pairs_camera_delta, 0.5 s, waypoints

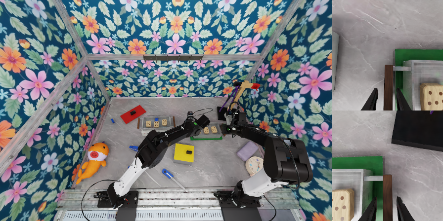R 407 126 855, 0 9 100, 100 0 0, 28. L 154 125 851, -1 7 100, 100 -1 1, 28. Camera 804, 0 -63 -77

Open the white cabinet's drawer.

R: position x=+4 y=-51 z=-56 rotation rx=+3.2 ry=+0.7 rz=+0.2 grip=+18 | L: position x=-10 y=-33 z=-52 rotation rx=+0.7 ry=+0.6 rz=+0.4 grip=+6
